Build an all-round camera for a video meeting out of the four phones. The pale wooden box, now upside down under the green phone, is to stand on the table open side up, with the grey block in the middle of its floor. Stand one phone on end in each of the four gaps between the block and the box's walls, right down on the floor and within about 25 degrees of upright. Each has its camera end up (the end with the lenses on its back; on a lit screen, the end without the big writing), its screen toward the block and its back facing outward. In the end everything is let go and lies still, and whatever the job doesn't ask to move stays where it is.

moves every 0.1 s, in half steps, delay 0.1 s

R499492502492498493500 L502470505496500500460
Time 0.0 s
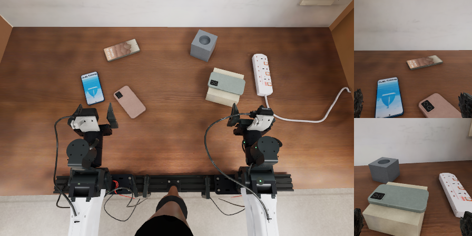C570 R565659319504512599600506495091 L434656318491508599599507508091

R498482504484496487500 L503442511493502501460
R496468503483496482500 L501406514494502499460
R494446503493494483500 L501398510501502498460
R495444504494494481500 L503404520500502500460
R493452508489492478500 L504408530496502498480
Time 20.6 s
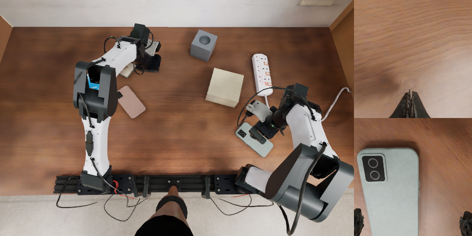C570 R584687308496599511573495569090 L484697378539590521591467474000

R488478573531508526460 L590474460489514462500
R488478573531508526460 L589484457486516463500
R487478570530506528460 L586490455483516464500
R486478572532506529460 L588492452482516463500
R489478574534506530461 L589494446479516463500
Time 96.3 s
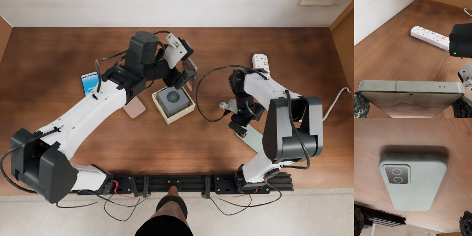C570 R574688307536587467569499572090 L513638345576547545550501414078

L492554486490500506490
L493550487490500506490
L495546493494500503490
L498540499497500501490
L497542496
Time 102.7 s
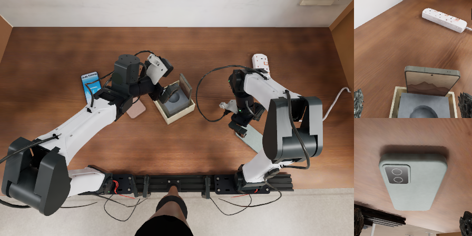C570 R574688307536587467569499572090 L496656344570549552560501420090

L434530534495468504500
L434536534494466503500
L429548534490464506500
L423550533490462506500
L418546530491460504500
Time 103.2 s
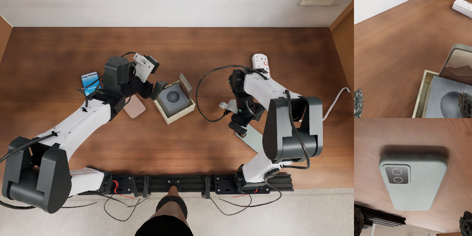C570 R574688307536587467569499572090 L482662350556553563575499434090

L425536525494464503500
L424534523494462503500
L418536521494460503500
L422534517494464503500
L420534513494462503500
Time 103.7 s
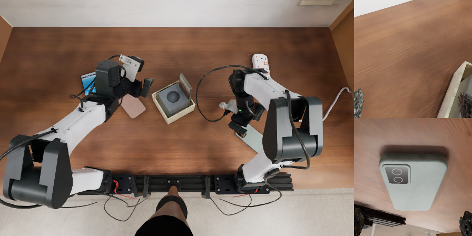C570 R574688307536587467569499572090 L467668354540556573588499453090

L416534512494462503500
L423532508494464503500
L417532505494462503500
L413530501495460504500
L420528500496464503500
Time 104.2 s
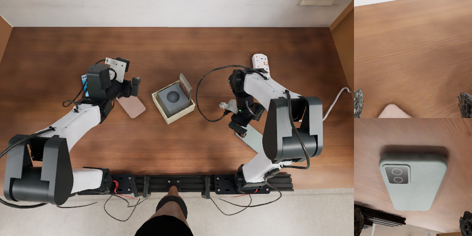C570 R574688307536587467569499572090 L453673355523558578596499473090

L419528495496462503500
L413528492496460503500
L421526491494464503500
L418524487494462503500
L414524483496460503500
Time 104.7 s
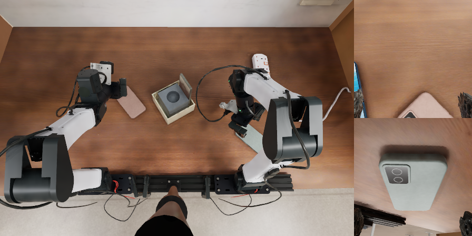C570 R574688307536587467569499572090 L439677354506559580600500493090

L422526480496462503500
L424526477496462503500
L428524477496464503500
L429524475496466503500
L445520479498474504500
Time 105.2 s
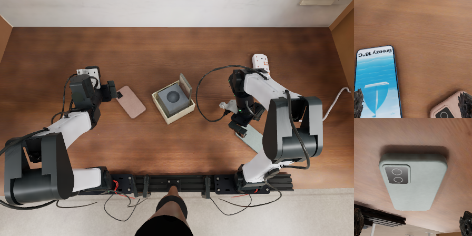C570 R574688307536587467569499572090 L425680351488560579599501515090

L457522483498478504500
L466526484496482503500
L469528486497484501500
L474524486497486501500
L477520488497486501500
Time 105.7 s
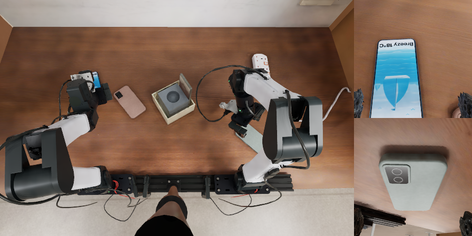C570 R574688307536587467569499572090 L418684348479560577597501525090

L479518489497488501500
L479518489499488502500
L477520488498488504500
L482518488496490503500
L485512490496492503500
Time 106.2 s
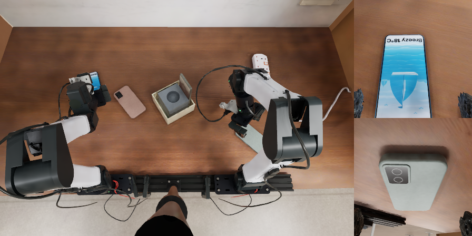C570 R574688307536587467569499572090 L416687347476560576596501529090

L488508493499492502500
L489506494499494502500
L491508495497494501500
L492506493497494501500
L494506494
